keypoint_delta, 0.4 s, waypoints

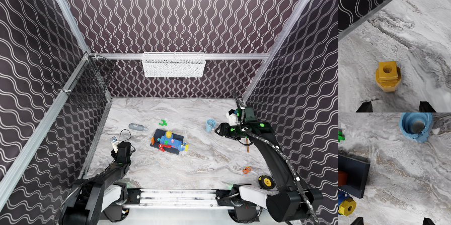R 279 670 385, -32 85 42, 92 38 -7, 55. L -315 831 373, -48 53 70, 82 -3 58, 47. Camera 890, 0 79 62, 100 0 0

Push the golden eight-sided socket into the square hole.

R500500500496498501504502500 L497498503490494502486490492
